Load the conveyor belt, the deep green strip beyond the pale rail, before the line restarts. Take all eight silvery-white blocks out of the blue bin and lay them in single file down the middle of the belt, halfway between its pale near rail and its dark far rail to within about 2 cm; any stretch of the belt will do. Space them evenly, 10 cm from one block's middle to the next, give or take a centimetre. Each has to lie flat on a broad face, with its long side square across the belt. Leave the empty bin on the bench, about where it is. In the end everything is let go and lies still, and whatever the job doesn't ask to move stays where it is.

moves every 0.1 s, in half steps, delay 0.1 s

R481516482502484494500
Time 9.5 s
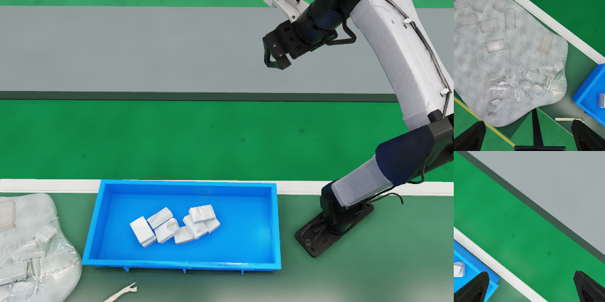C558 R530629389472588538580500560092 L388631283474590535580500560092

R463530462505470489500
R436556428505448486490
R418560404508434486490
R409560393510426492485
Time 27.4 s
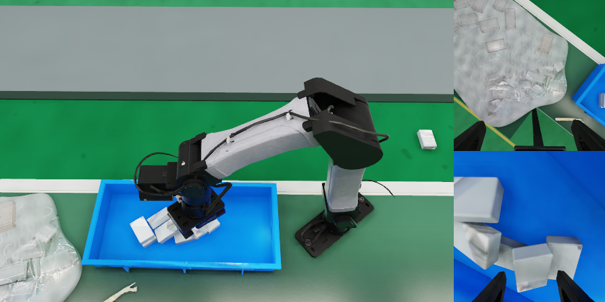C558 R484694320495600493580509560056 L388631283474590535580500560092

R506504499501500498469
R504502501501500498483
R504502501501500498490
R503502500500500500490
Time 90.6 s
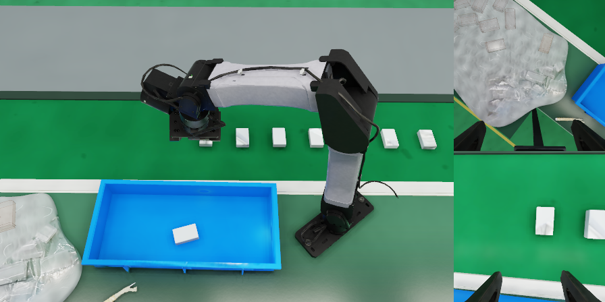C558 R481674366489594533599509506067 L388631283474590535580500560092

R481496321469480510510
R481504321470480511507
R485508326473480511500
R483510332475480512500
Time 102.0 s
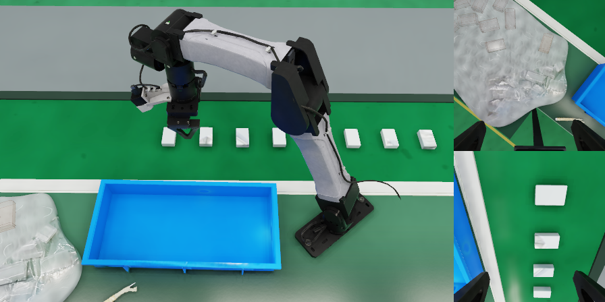C558 R478671377501600499502501600091 L388631283474590535580500560092

R499506502
R499506502
R497506500
R499506502
R497504500
R496504502
R496504502
R496504502
R496504502
R496504502
R496502502
R496502502
R496502502
R496502502
R496502502
R496502502
R496502502
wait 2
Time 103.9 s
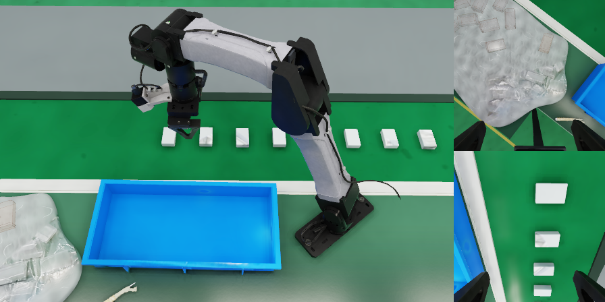C558 R478672377501600499502501600091 L388631283474590535580500560092

done
